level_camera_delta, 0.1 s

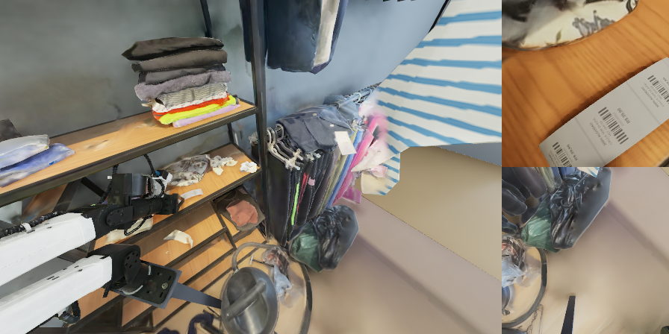R 517 169 170, 10 88 46, 98 -1 -21, 94. L -348 430 319, 4 73 68, 100 3 -9, 65. Camera 768, -7 67 74, 99 11 0

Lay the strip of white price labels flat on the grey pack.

R500500500500500500501 L520491501504518496501
